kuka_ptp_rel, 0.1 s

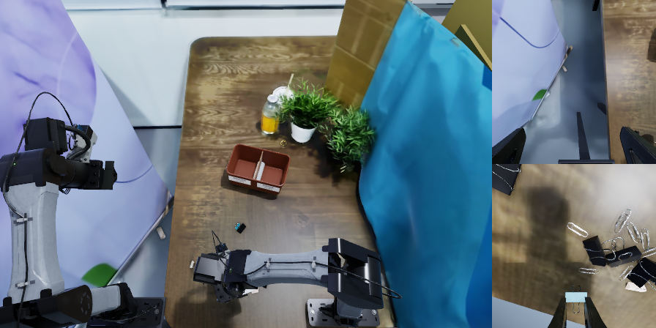R joints 80 100 64 -48 -2 60, 50 12 53, -1 11 -99, 34 -93 -11, 18. L joints 12 77 97 -84 5 11, 274 352 312, 46 0 -89, 0 -100 0, 92. Camera -111 -20 965, 55 -1 -84, 0 -100 1

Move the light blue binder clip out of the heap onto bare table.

R: PTP_REL {A1 -1.73, A2 -1.54, A3 -1.29, A4 -0.63, A5 0.01, A6 -4.00}
R: GRIP(0.0)
L: GRIP(92.2)
